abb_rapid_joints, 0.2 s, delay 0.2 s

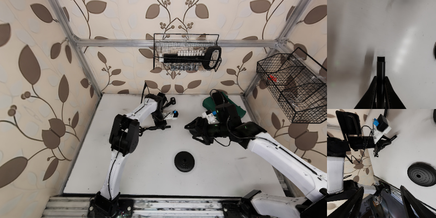R joints 26 76 62 -32 -33 61, 277 -62 226, 27 76 -60, -22 -56 -80, 76. L joints -25 136 118 -70 15 49, 417 73 45, -7 -24 -97, -96 -26 13, 16. Camera -55 62 802, 63 1 -77, 1 -100 0
T_ROB_R: MoveAbsJ [26.5,76.3,62.2,-32.5,-33.2,61.0], vmax, fine, tool0;
T_ROB_R: g_MoveTo 75.7;
T_ROB_L: MoveAbsJ [-24.9,136.2,117.9,-69.8,15.0,49.1], vmax, fine, tool0;
T_ROB_L: g_MoveTo 16.0;

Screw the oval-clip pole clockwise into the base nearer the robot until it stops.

T_ROB_R: g_MoveTo 75.8;
T_ROB_L: MoveAbsJ [-29.1,126.1,112.1,-71.2,4.2,3.6], vmax, fine, tool0;
T_ROB_L: g_MoveTo 0.0;
